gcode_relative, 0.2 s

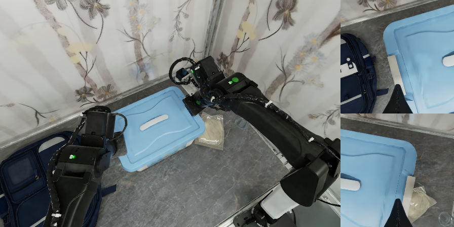R 436 -247 220, 49 12 -86, 21 -98 -1, 0. L 426 51 219, 49 -13 -86, -27 -96 0, 0. Camera 145 -9 787, 44 -24 -87, -48 -88 0

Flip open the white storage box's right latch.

T1 G91 G1 X-0.5 Y-0.3 Z-1.0 A0.0 B0.0 C-0.2 S0.0
